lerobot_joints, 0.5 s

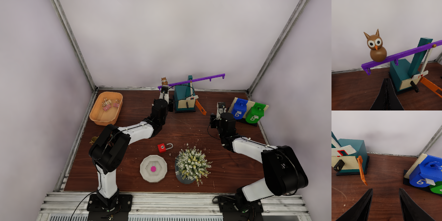R joints 16 86 38 25 19 0, 424 -242 139, 92 -8 -39, -4 -99 12, 52. L joints -35 106 65 36 -25 -2, 484 49 227, 98 -17 -10, -18 -98 -1, 0. Camera -147 63 894, 62 -1 -79, 0 -100 2
{"right_j1.pos": 15.9, "right_j2.pos": 86.4, "right_j3.pos": 37.8, "right_j4.pos": 24.9, "right_j5.pos": 18.6, "right_j6.pos": -0.1, "right_grip.pos": 55, "left_j1.pos": -34.8, "left_j2.pos": 106.4, "left_j3.pos": 65.3, "left_j4.pos": 35.8, "left_j5.pos": -24.7, "left_j6.pos": -1.6, "left_grip.pos": 0}

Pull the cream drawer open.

{"right_j1.pos": 24.9, "right_j2.pos": 93.2, "right_j3.pos": 49.3, "right_j4.pos": 17.5, "right_j5.pos": 22.9, "right_j6.pos": 5.2, "right_grip.pos": 45, "left_j1.pos": -34.8, "left_j2.pos": 106.4, "left_j3.pos": 65.3, "left_j4.pos": 35.8, "left_j5.pos": -24.7, "left_j6.pos": -1.6, "left_grip.pos": 0}
